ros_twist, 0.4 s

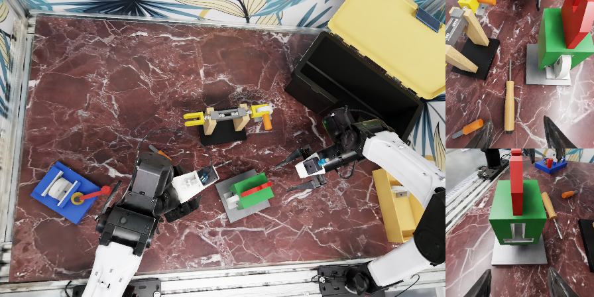R 264 -102 100, -30 83 -47, 94 34 0, 59. L 243 135 134, 31 -61 -73, -91 -40 -5, 55. Camera 153 197 857, 23 -18 -96, -4 -98 17

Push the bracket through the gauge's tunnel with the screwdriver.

right_twist: {linear: {x: 0.000, y: 0.000, z: 0.000}, angular: {x: 0.00, y: 0.00, z: 0.00}}
right_gripper: {position: 0.060}
left_twist: {linear: {x: 0.058, y: 0.036, z: -0.135}, angular: {x: 0.02, y: 0.14, z: 0.16}}
left_gripper: {position: 0.055}
